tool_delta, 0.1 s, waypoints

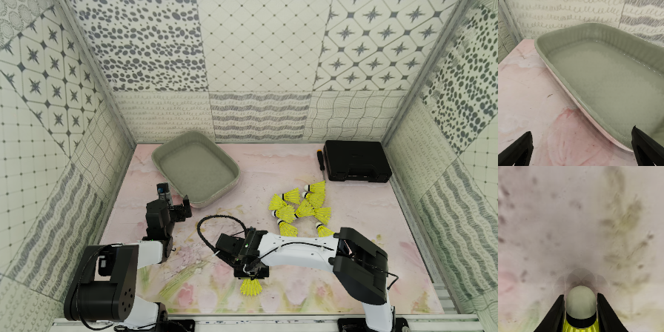R 4 854 269, -2 99 13, 100 2 1, 31. L -271 789 495, -7 39 92, 100 -4 9, 91. Camera 878, 0 77 64, 100 0 0

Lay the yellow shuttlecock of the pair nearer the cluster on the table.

R498504516496499499507 L500500500
